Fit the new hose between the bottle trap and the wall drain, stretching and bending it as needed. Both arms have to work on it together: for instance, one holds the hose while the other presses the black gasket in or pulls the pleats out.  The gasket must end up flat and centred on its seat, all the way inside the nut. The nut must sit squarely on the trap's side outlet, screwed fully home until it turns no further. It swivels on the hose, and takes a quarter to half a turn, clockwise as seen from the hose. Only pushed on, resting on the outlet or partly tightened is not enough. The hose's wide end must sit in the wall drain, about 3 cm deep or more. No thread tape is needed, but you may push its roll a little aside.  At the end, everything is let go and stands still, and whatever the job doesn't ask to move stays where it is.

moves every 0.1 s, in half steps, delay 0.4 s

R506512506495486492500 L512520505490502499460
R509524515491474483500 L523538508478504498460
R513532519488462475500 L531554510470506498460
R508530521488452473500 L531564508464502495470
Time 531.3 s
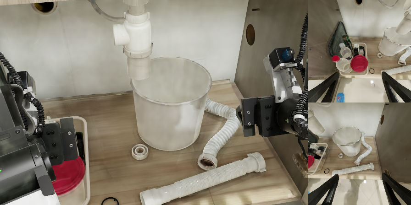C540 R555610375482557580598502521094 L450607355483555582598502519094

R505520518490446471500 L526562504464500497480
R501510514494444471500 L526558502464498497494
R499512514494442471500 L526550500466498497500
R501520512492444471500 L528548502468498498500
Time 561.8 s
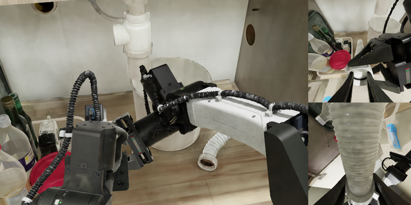C540 R473628357413534465548573451055 L476626357492556583600501509029

L500498504
L500498504
L500498504
L500498504
L500498504
L500498504
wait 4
L498500506
L497502512
L499502512
R500498494 L499502508
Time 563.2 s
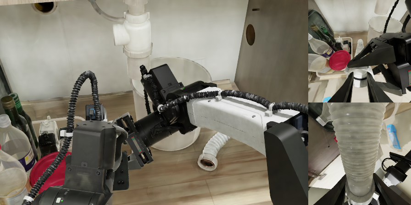C540 R473628357413534466548573451054 L476626358492556583600501509029

R501496492 L500500506
R499494490 L500498504
R499494490 L500498504
R499496490 L500498504
R499496490 L500498504
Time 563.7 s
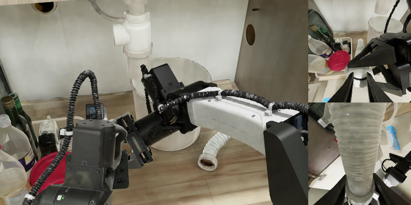C540 R473628358412535467548573451054 L476626358493556583600501508029

R501496490 L500498504
R501496492 L500498504
R501496492 L500498504
R499496492 L500498504
R499494492 L500498504
R499494492
R501496492
R501496492 L501492492
R499494492 L501484482
R499494492 L502478470
R499496492 L503470460
R498496494 L502468452
L502466446
R502502504 L501468454
R503506512506506496490 L501474464
R504510520510508495490 L502480470
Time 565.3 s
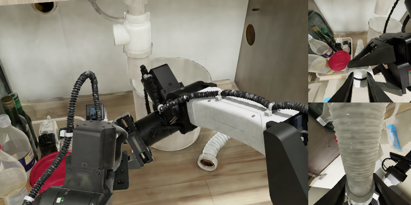C540 R473627356413533464548572450054 L476625357492556583600502509029

R504512520511508493490 L502480470
R502512520510508495490 L502480470
R503510518508508495490 L502480472
R503506514508506497490 L502486474
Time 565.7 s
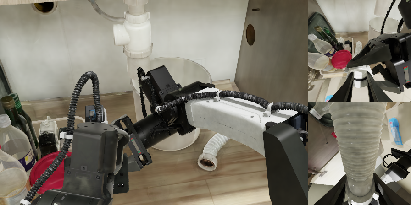C540 R473626354413530461548572449054 L476624355491555583600503509029

R501502510506504498490 L500500480494500498500
R502498506 L497516484490498499500
R500496504 L497518490490498501500
R500496502 L498510494
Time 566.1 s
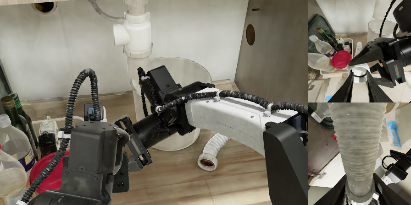C540 R473628355413533463549572450054 L477620353492553584600501509029

hold
hold
L498496504
L498496504
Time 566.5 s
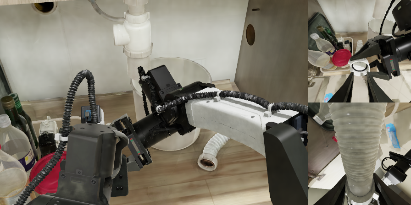C540 R473628356413535465549572451054 L477621351493556583600500509029

L498498504
hold
hold
hold
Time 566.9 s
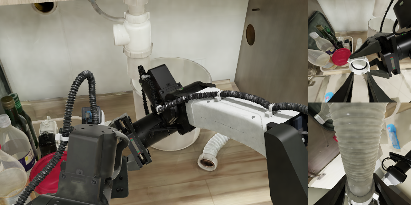C540 R473628356413534465548573452054 L477621350493556583600500509029

hold
L480496495503502484500
L463492487506504470500
R504500502508494497490 L455488487509508457500
R504500504521488492490 L479488490514524451500
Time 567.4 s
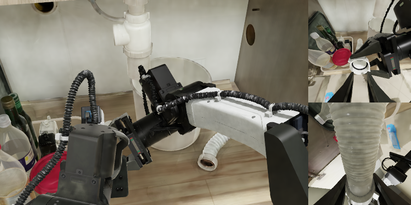C540 R473628356413534465548573452054 L477621350492556582600500509029

R505498508531486488490 L504492504516536449500
R503506512537484487490 L517494517516542447500
R505524510535484483490 L522496534516544445500
R505536510536484479490 L517492543520540443500
